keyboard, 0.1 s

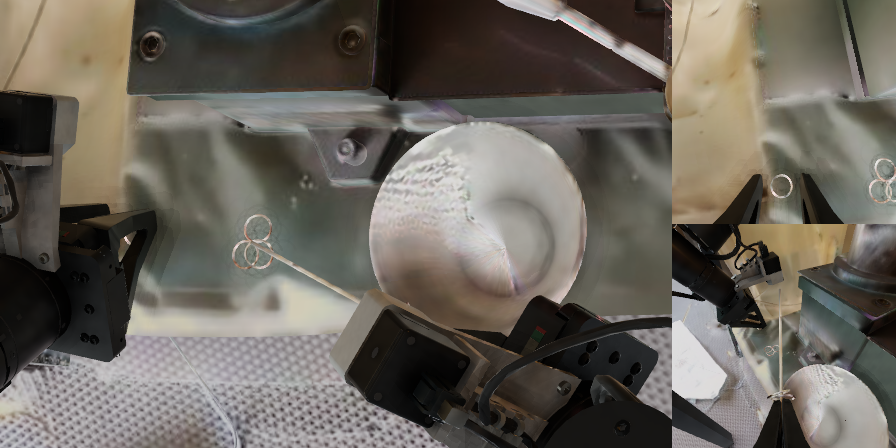R -210 599 55, -79 32 53, 56 0 83, 2. L -434 699 137, 12 82 57, 98 1 -21, 29. Camera 722, -38 91 17, 92 39 0

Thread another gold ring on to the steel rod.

R> x2 L> f1 x1
